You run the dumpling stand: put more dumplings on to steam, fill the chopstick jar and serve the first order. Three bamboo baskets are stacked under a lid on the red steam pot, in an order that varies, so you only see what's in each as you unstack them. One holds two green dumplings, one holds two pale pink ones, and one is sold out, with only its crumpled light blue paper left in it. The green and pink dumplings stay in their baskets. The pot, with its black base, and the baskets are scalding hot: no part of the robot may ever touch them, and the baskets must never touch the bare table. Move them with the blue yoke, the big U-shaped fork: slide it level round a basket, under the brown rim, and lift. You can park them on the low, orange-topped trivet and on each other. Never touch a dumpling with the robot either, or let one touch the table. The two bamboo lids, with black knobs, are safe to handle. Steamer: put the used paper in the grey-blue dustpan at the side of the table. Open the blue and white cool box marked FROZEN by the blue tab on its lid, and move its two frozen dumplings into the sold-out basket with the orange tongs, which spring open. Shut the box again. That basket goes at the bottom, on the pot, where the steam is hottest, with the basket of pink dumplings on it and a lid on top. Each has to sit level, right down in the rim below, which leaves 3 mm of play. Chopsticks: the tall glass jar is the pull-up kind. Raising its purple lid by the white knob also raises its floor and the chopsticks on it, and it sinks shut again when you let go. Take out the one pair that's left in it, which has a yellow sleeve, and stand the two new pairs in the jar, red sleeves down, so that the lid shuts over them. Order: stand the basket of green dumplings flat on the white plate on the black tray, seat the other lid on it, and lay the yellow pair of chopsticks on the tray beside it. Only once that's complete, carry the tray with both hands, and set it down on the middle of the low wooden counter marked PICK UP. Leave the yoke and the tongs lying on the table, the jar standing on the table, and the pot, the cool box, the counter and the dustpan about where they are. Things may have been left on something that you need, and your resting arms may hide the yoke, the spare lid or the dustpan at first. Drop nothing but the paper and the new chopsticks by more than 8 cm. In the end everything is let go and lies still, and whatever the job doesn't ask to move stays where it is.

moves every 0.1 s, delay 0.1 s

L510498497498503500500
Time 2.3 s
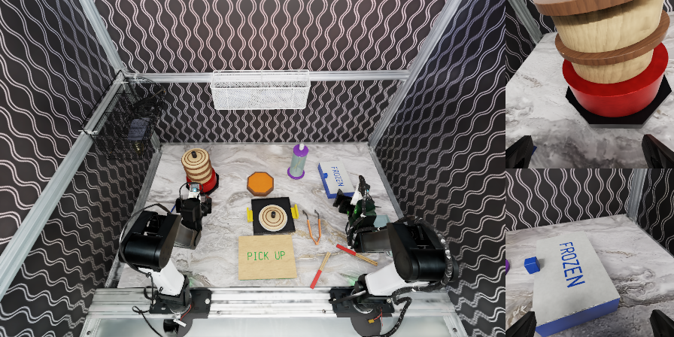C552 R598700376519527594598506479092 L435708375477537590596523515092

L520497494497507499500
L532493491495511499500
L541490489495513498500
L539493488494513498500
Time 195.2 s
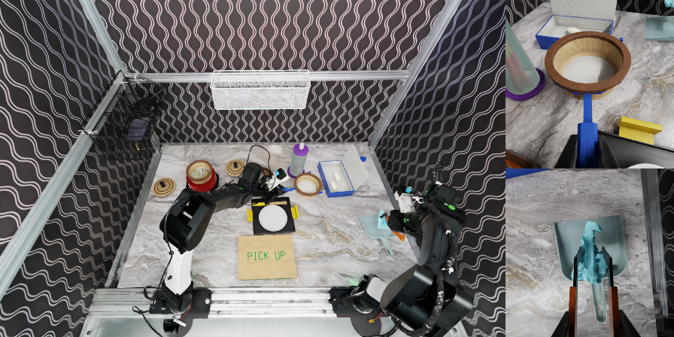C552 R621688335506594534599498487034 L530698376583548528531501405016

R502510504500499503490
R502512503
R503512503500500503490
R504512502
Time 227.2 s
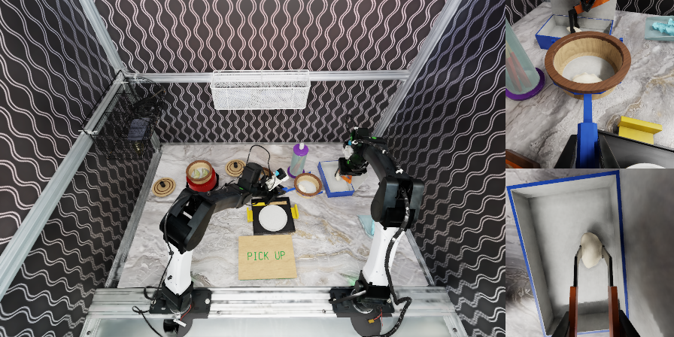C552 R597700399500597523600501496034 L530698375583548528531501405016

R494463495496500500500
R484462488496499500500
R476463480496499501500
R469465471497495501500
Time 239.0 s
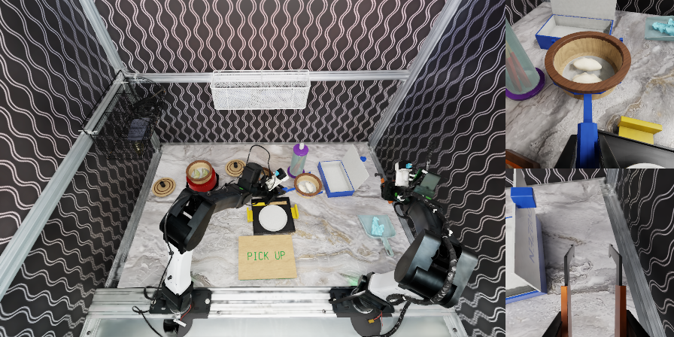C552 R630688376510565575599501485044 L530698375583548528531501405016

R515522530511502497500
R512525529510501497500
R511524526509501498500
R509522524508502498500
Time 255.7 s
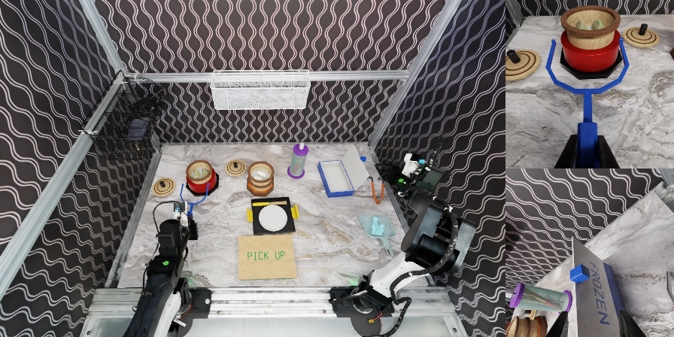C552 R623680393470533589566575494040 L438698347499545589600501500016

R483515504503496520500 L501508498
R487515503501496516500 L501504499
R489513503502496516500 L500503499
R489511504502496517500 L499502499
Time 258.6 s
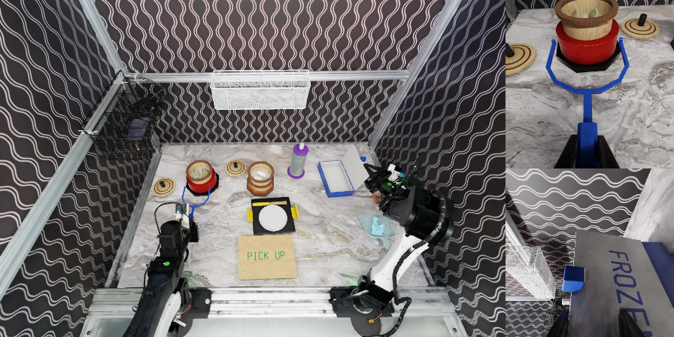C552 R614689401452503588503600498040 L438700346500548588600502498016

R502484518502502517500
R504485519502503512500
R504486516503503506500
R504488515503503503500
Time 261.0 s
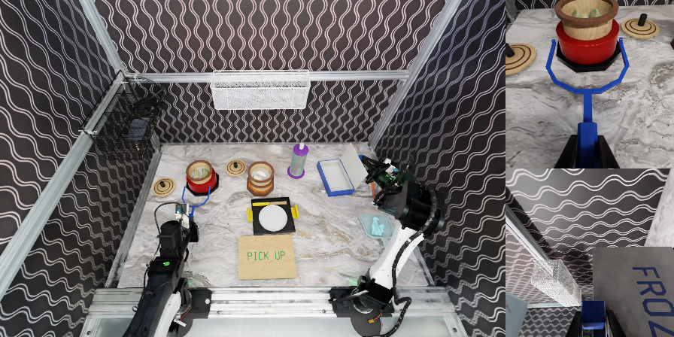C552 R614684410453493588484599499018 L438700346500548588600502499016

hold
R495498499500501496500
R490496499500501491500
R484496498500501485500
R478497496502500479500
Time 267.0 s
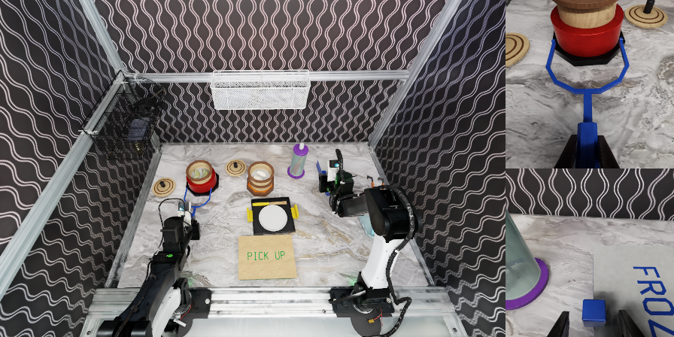C552 R578708406489538592599502511039 L438705349500553585600502498016

L501478512508500500490
L501480511507500500490
L501481510506500500490
L501482510506500500490
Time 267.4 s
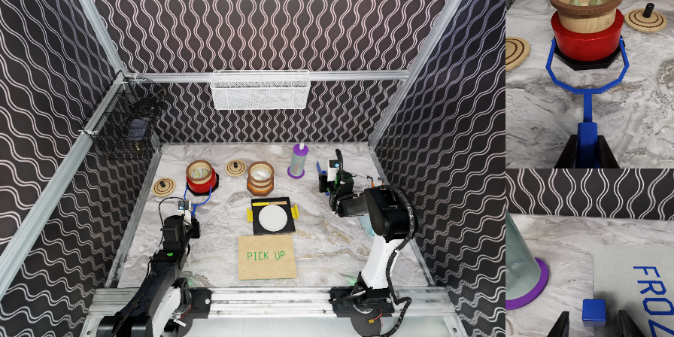C552 R578708406489538592599502511039 L438704350500551586600502498016

L500482512506500500490
L500487513505500500490
L500493512
L501497510
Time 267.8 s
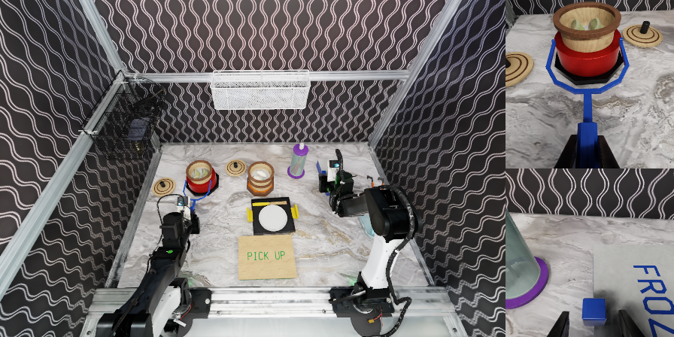C552 R578708406489538592599502511039 L438700354500547588600502498016

L501497509
L501497510
L500497510
L500498510
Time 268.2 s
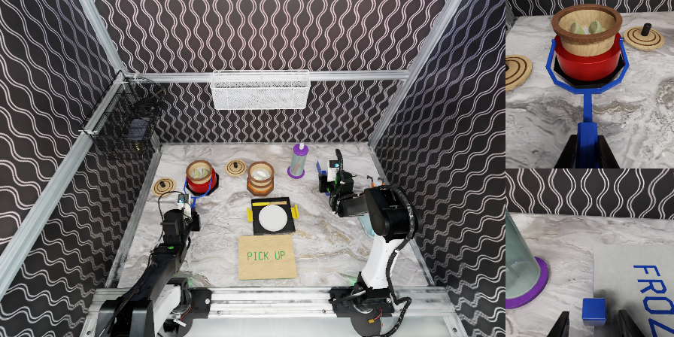C552 R578708406489538592599502511039 L438700356500547588600502498016

L500497511
L501497512
L501496515
L501496517
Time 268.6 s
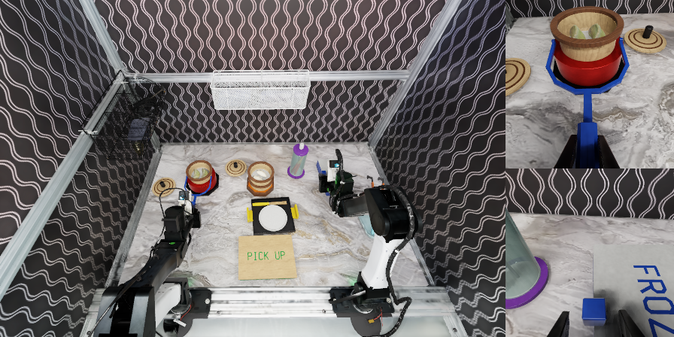C552 R578708406489538592599502511039 L438700360500547588600502498016

L500497518
L500499518
L501500518500500500490
L501500518
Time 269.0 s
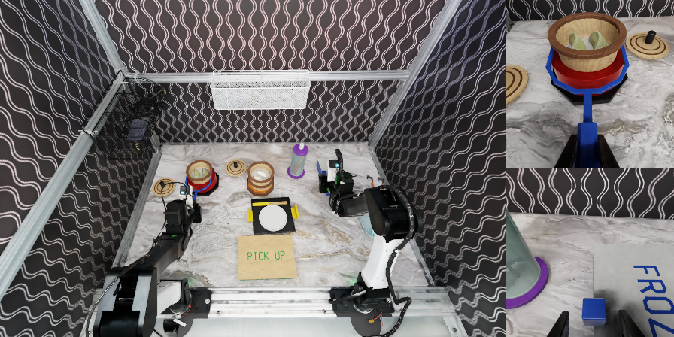C552 R578708406489538592599502511039 L438700365500547588600502498016

L501499518
L500499518
L501501518
L501501518
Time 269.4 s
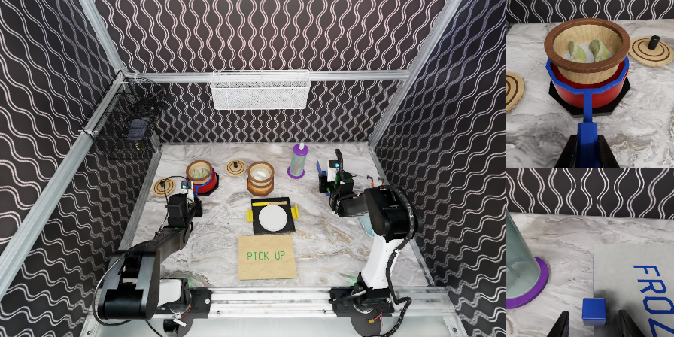C552 R578708406489538592599502511039 L438700371500547588600502498016

L501500511
L500499505
L500497498498500500490
L499496494496499500490
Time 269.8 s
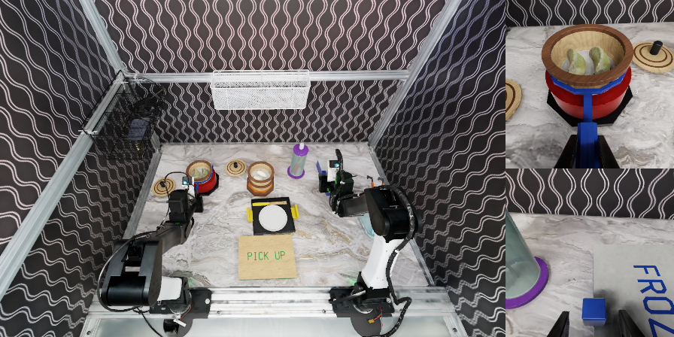C552 R578708406489538592599502511039 L438700375500547588600502498016

L500491494496500500490
L500489494496500500490
L500487494495500500490
L500485494495500500490
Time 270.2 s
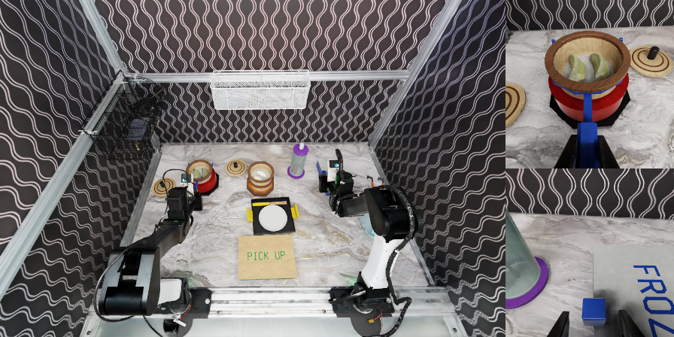C552 R578708406489538592599502511039 L438696374500547588600502498016

L500479495497500500490
L500475496
L501480499500500500490
L501487502502500500490
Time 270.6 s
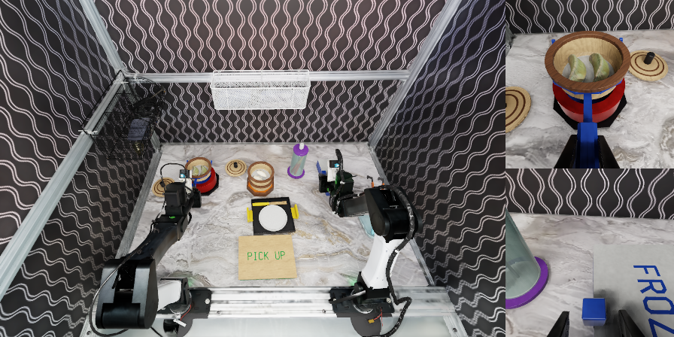C552 R578708406489538592599502511039 L438689374500548588600502498016

L501494502
L500497501
L500497501
L500497501
L500497501
L499497501
L500497501
L500497501
L500497501
L499497501
L500497501
L500498500
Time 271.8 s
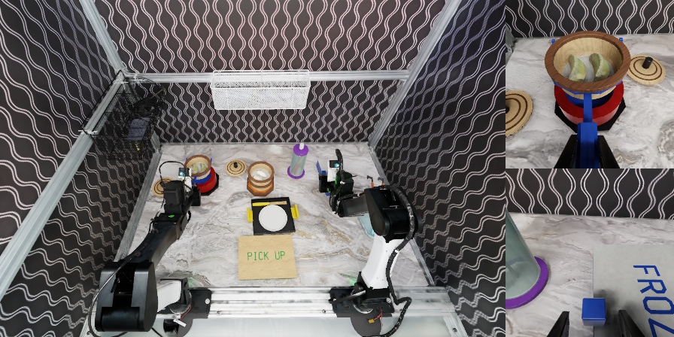C552 R578708406489538592599502511039 L438687374500548588600502498016

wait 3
R500494495 L507496494500502500490
R501489489499500499500 L513492488500504500490
R501483484 L523490478500507500490
R502481481498500498500 L529492470499509500490
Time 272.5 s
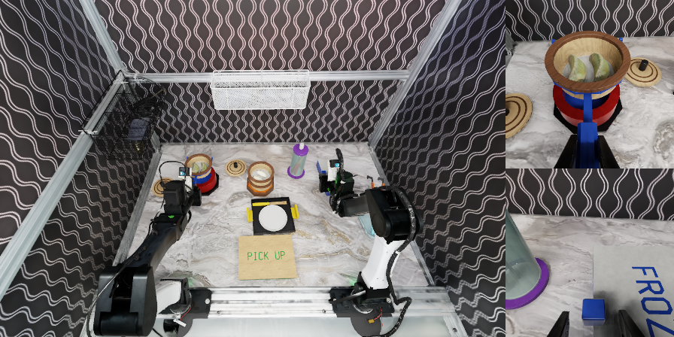C552 R578706406489538592599502511039 L440684373502546589600502496016

R501489482497500498500 L525501471496507500490
R502498483496500498500 L524512468493506500490
R502503483495500498500 L524522465491506501490
R501504484495500498500 L523526465490505502490
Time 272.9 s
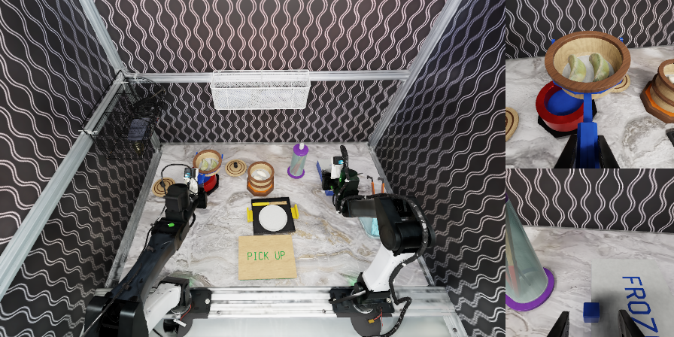C552 R578698403490536593599501510039 L451675367512540591599501486016

R500503490497500499500 L523525464491505502490
R499503495498500500500 L523523465492505502490
R498506497498499501500 L520525468492504503490
R498506497 L521526468492504503490
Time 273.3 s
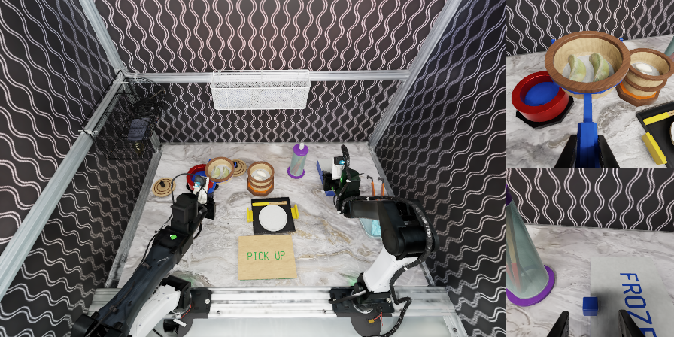C552 R579697401491537592599500510039 L461675357521541589597500476016

R498506497 L521528468492503504490
R498506497 L519528470492502504490
R498506497 L519529471493502505490
R498506497 L518529473494501505490
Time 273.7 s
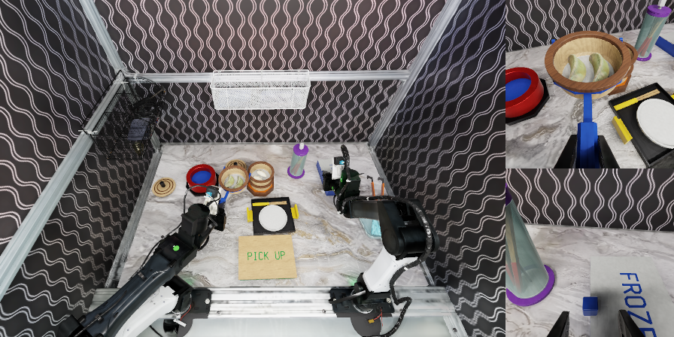C552 R579697401491537592599500510039 L472676348530542586594499467016

R498506497 L516529475494501505490
R498506497 L517529476495501505490
R498506497 L518529477496501506490
R499505497 L517530480496500506490
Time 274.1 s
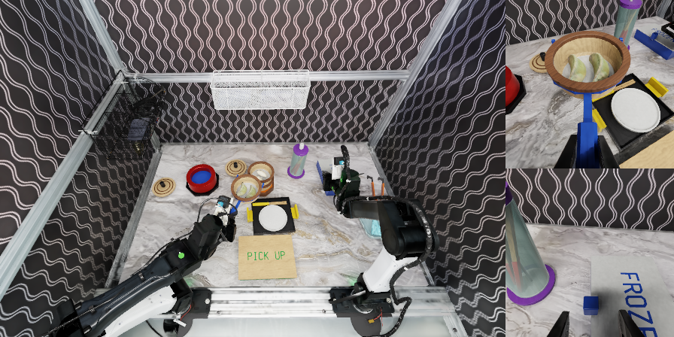C552 R579697401490537592599500511039 L483678339538543582591498459016

R499503498 L520532482496501506490
L521530486498501505490
L520527488499501504490
L519526492500502504490
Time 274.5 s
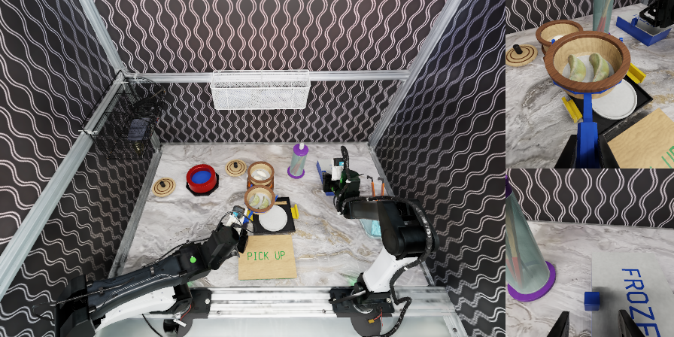C552 R579698401490538592599501511039 L493683332543546577588499452016

L515523496501501503490
L513523499501501503490
L510522499501501503490
L507520499501501504490
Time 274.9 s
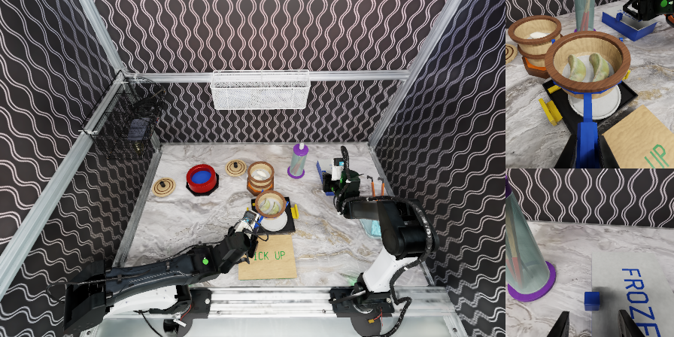C552 R579698401490538592599501511039 L501687330547546575585499448016

L503520499501501504490
L499522499500500504490
L497524499500500505490
L496526499500500506490
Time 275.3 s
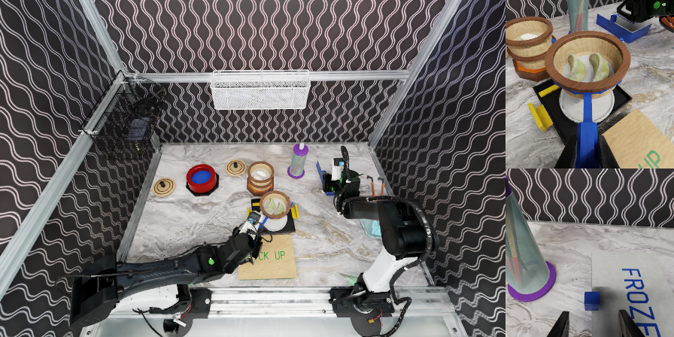C552 R579698401490538592599501511039 L504688331549545575584498446016

L497526499500501506490
L496525498500501506490
L495521498500501506490
L494519497500501506490
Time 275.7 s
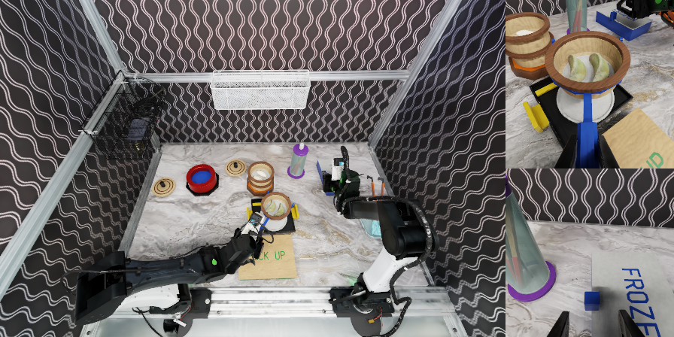C552 R579698400490538592599501511039 L505691331549545575584498446016

L493518497499501506490
L493519497499501506490
L492520497499500507490
L492520497499500507490
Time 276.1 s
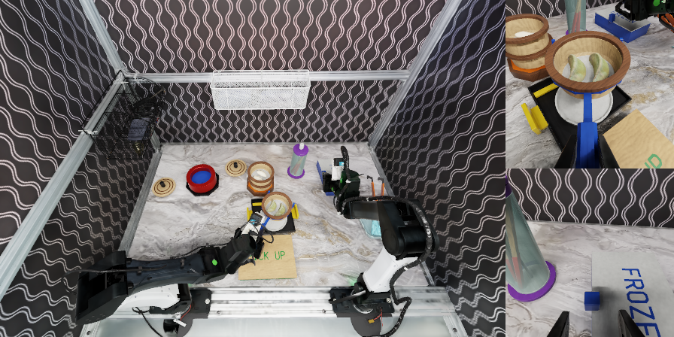C552 R579698400490538592599501511039 L506691331550544575584497446016

L493517497499500507490
L495510499500500505490
L496504500
L497503500
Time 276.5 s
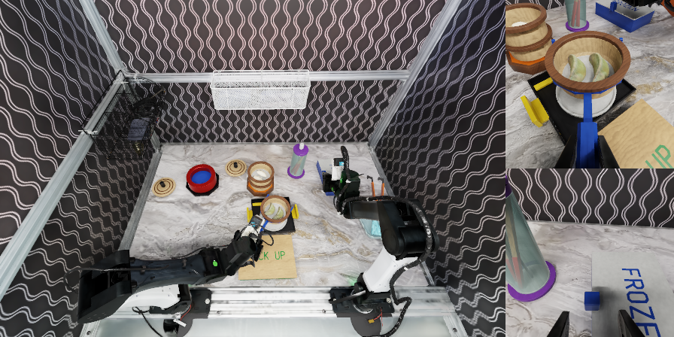C552 R579698400490538592599501511039 L505695330548547574584501445016

L497503500
L498502501
L498502501
L498502500
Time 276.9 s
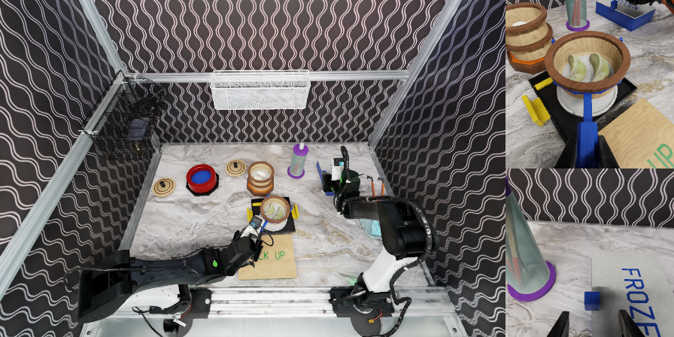C552 R579698400490538592599501511039 L504695330548547574584502445016

hold
hold
hold
hold
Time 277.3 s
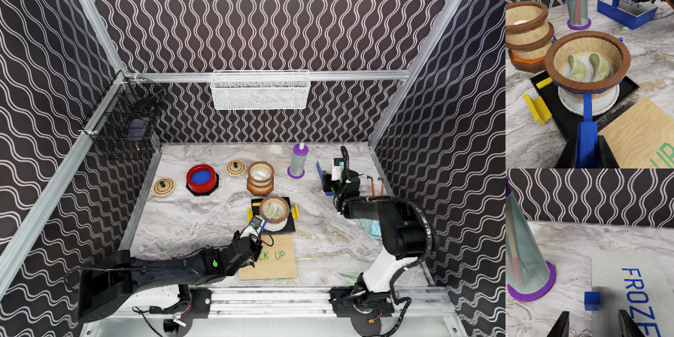C552 R579698400490538592599501511039 L504696330547547574584502446016

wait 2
L500502500
L501505500
L501507500
L503506501500500498490
L504504501501500496490
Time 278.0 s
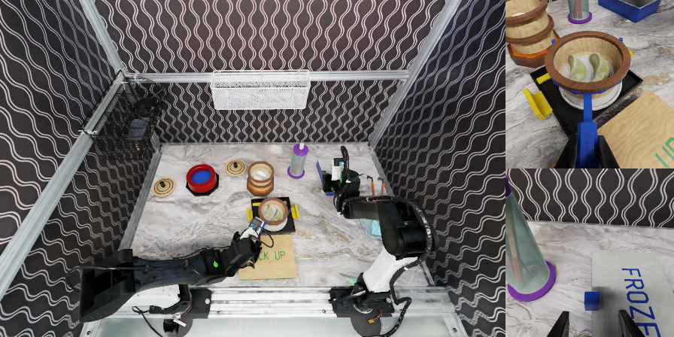C552 R579698400490538592599501511039 L503699330546550574584504446016

L505501502501500495490
L505498502501500495490
L506495502501500495490
L506493502501500495490
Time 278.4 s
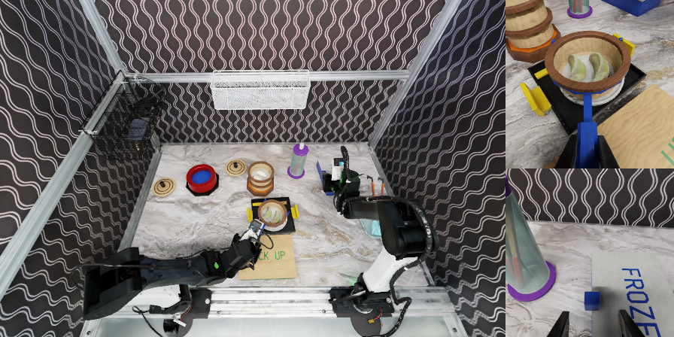C552 R579698400490538592599501511039 L503701330545550574584504446016

L505494502501500495490
L505495501501500496490
L504496501501500496490
L504499501500500497490
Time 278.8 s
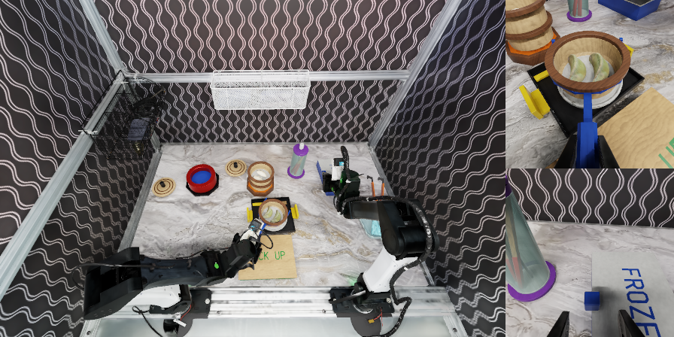C552 R579698400490538592599501511039 L503701330546548574584503446016

L503502501
L502506500
L501507500
L500507500
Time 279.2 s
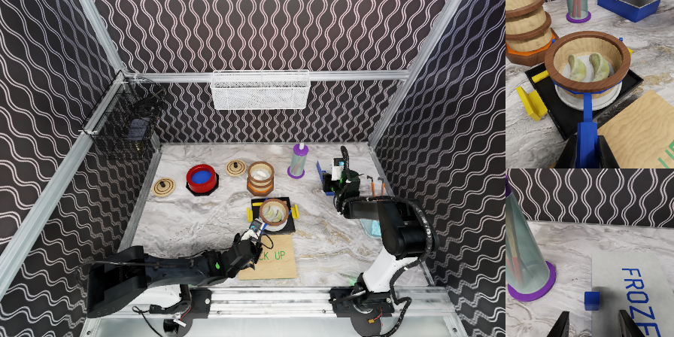C552 R579698400490538592599501511039 L504702330547548574584503446016

L501506500
L502506500
L502506500
L501506499
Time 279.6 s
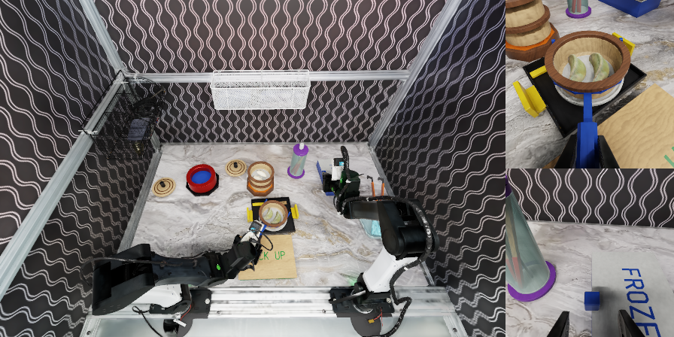C552 R579698400490538592599501511039 L504704330547548574584502446016

L499508497
L499507497
L499506497
L499504499
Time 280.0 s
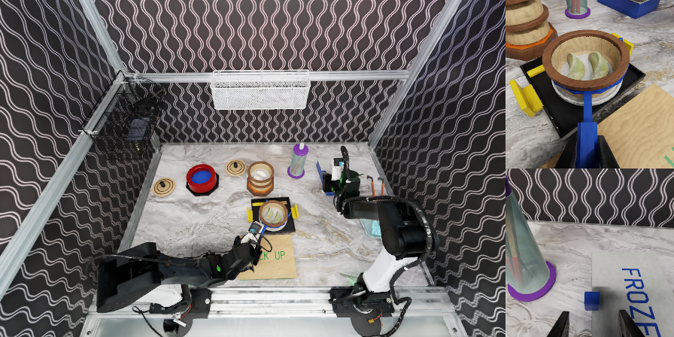C552 R579698400490538592599501511039 L504705330548546575584501446016

L499505498
L498505498
L498505498
L491507492499500504490
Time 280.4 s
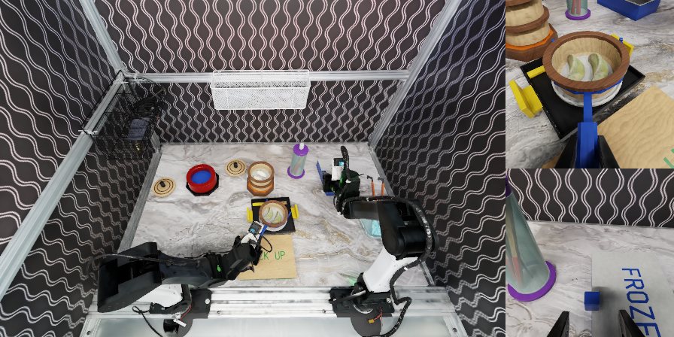C552 R579698400490538592599501511039 L504705330548546575584501446016

L484508487498499506490
L481506484498498505490
L481503485499498504490
L481504486499497504490
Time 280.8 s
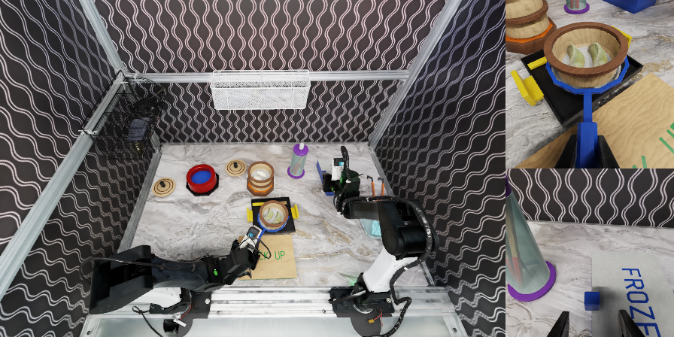C552 R579698400490538592599501511039 L502706326548547574584501445016

L480507485499497505490
L480506486500497505490
L479506487500497505490
L479506488500497505490
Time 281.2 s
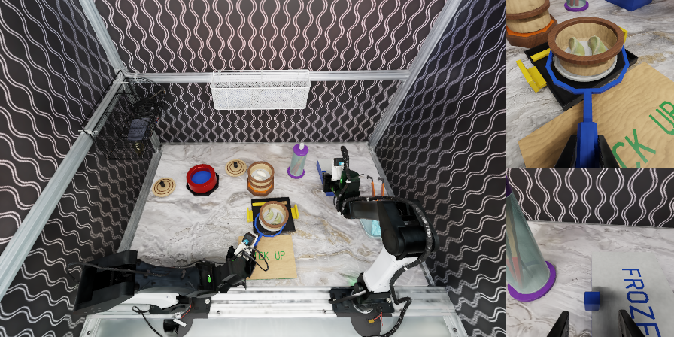C552 R579698400490538592599501511039 L499706321548547574583501445016

L478507488500497505490
L478506486500497505490
L479505485500497504490
L481504490501497505490
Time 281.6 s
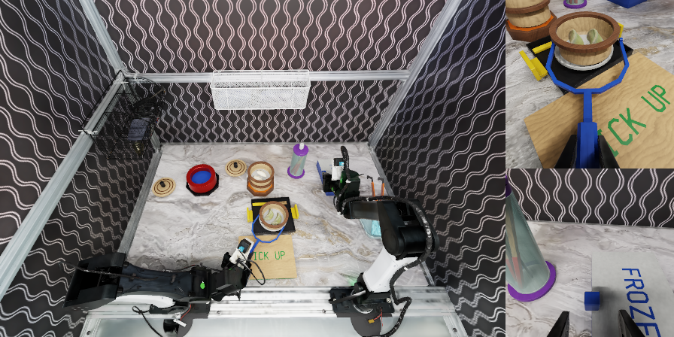C552 R579698400490538592599501511039 L496705315549547573583500444016

L480501490501496504490
L480496489502495504490
L484498491502496503490
L488500498502496503490
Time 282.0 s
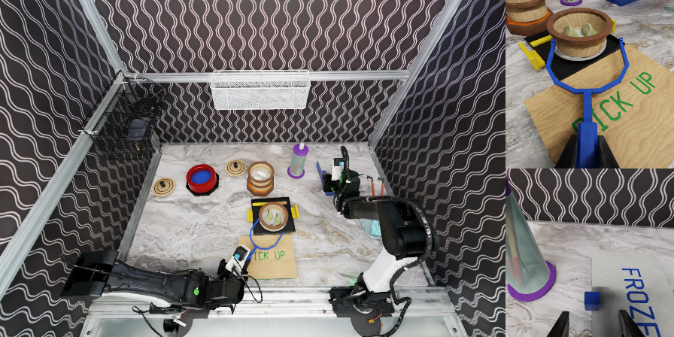C552 R579698400490538592599501511039 L493705309551547572582499442016

L492500505502495502490
L493499506502496502490
L494499505502497503490
L494499504502497503490
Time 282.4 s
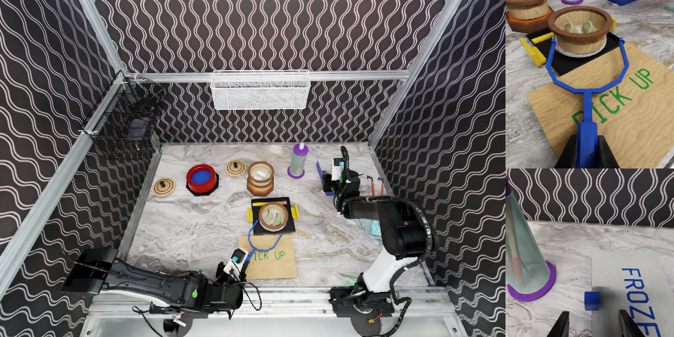C552 R579698400490538592599501511039 L492705308551547572582498443016

L494499505502497504490
L494499505502497504490
L495499504502498503490
L497498503
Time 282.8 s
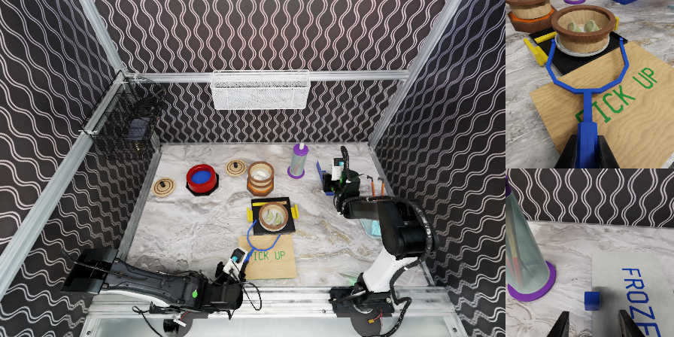C552 R579698400490538592599501511039 L491706308549547573583500444016

L499497502
L501497501
L502497500
hold
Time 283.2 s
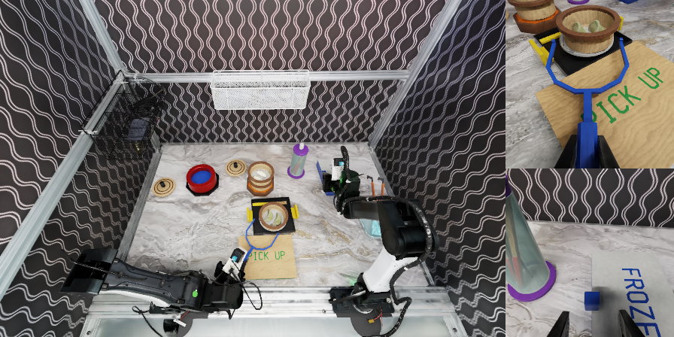C552 R579698400490538592599501511039 L491705309548547574584502445016

hold
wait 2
L499493492
L497486484
L489471486
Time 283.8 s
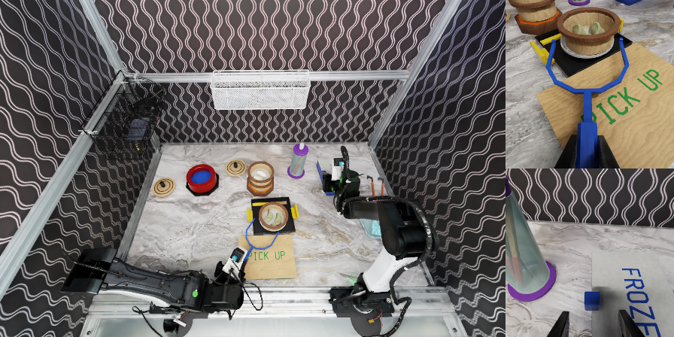C552 R579698400490538592599501511039 L491704308548547574584502445016

L479461494500498501490
L471466515501496503490
L469479531503496506490
L470492539503497509490
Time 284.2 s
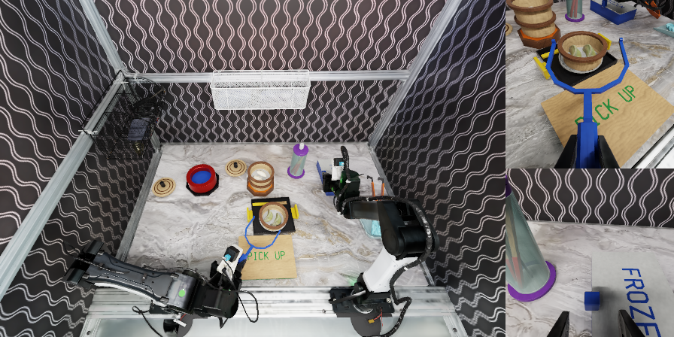C552 R579698400490538592599501511039 L488690307550544574584494447016

L482501524501503511490
L493509519500509511490
L501512521499512509490
L500508531499510504490
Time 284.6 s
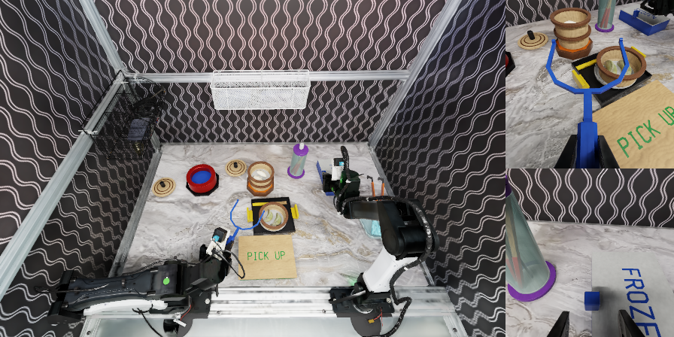C552 R579698400490538592599501511039 L478686319540544580590500456016

L508505520499513502490
L517504519500517499490
L521506522501518498490
L516508533501514497490
